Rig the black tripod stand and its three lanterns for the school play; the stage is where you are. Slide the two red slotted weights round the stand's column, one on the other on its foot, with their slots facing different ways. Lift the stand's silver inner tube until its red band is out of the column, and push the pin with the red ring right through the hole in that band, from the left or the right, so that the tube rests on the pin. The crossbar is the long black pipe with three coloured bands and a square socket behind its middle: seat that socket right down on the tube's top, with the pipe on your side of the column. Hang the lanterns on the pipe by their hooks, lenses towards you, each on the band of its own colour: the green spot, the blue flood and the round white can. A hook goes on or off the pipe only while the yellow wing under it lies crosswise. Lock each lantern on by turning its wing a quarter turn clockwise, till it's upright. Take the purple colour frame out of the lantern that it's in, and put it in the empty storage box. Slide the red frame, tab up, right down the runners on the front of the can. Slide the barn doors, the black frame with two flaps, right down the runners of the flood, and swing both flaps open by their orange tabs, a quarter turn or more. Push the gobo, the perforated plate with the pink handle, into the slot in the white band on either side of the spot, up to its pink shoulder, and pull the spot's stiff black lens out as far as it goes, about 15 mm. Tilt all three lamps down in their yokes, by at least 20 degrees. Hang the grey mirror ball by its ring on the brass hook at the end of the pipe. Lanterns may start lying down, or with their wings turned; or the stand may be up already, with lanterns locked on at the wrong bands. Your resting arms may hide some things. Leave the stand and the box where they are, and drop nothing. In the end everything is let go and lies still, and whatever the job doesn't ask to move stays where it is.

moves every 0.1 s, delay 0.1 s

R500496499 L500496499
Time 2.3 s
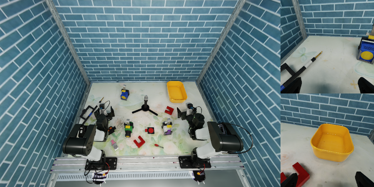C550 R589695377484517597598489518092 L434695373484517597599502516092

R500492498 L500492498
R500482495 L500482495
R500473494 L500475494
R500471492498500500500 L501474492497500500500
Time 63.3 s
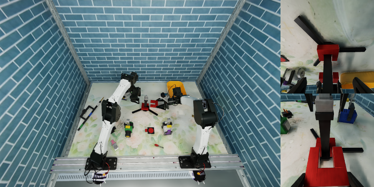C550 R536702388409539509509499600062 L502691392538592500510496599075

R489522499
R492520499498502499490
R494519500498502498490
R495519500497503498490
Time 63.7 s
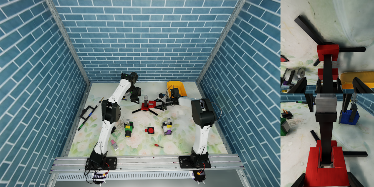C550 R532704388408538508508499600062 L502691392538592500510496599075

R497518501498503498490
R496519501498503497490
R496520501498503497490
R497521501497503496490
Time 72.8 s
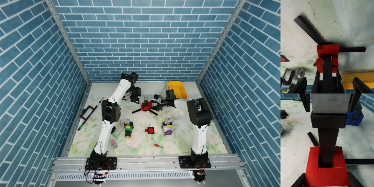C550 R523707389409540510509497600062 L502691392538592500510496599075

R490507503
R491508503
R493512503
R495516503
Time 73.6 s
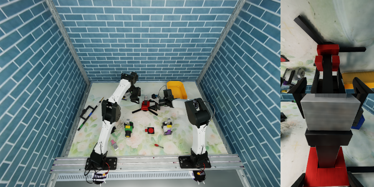C550 R519706389408539510510497599062 L502691392538592500510496599075

R500516501
R500516501
R500516501
R500516501
R500516501
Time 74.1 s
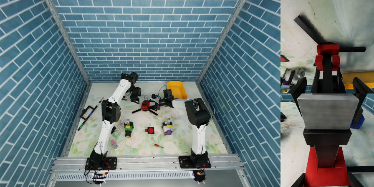C550 R519707389408539510510498599062 L502691392538592500510496599075

R500515500
R500510499
R500504499
R501504499
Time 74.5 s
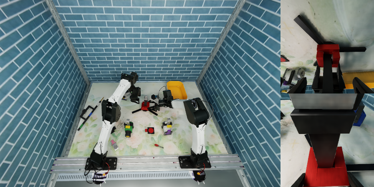C550 R519709390409540510510499599062 L502691392538592500510496599075

R500504499
R501504499
R501504499
R501504499
R500504499
R501504499
R501504499
R501504499
R500503500500500499514
R500501500500500500514
R500501500500500500513
R502505498497500499500
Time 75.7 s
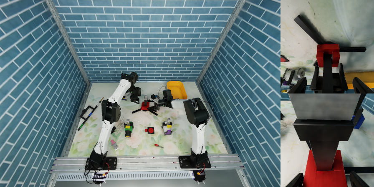C550 R518708390408538511510495599074 L502691392538592500510496599075

R505508497495501498500
R505510496494501497500
R509508494493502497500
R513504492493502496500
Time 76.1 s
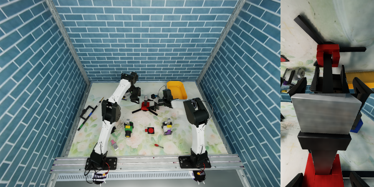C550 R517707391407536511509493599075 L502691392538592500510496599075

R519500491493502496500
R525496489493502496500
R527495489493502497500
R526499489493502496500
R522506487492501496500
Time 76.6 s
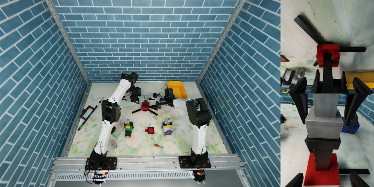C550 R521702391407535512509491599075 L502691392538592500510496599075

R519510485491501496500
R517510486491501496500
R518508487491501496500
R518506488492501496500
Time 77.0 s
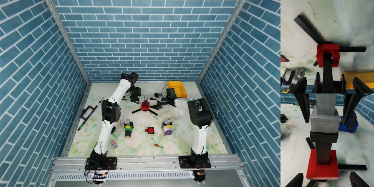C550 R523702391407536511509492599075 L502691392538592500510496599075

R516506488492502496500
R514506489493502497500
R512506489493502497500
R511508489492502497500
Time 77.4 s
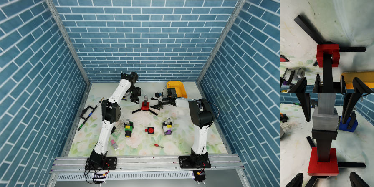C550 R525701390407536511509492599075 L502691392538592500510496599075

R511509490492502496500
R511508491492502496500
R511508490492502497500
R511508491493502497500
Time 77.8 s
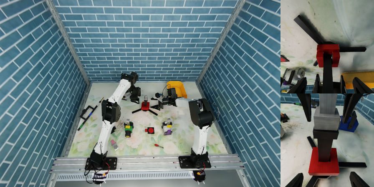C550 R525701390407536511509493599075 L502691392538592500510496599075

R511508491493502497500
R511508491493502497500
R511508491493502497500
R511508491493502497500
R511508491493502497500
R510507492493502497500
R507506493494501497500
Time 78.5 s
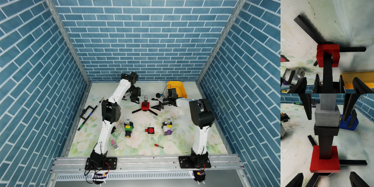C550 R526702389408537511509495599075 L502691392538592500510496599075

R503505495496500498500
R502505496496500498500
R501504497497500498500
R501504497497501498500
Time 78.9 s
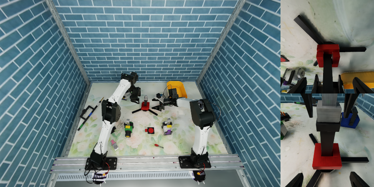C550 R527703388408538510509497599075 L502691392538592500510496599075

R501503498
R501503498
R501503498
R501503498
R501503498
R501503498
R501503498
R501504499
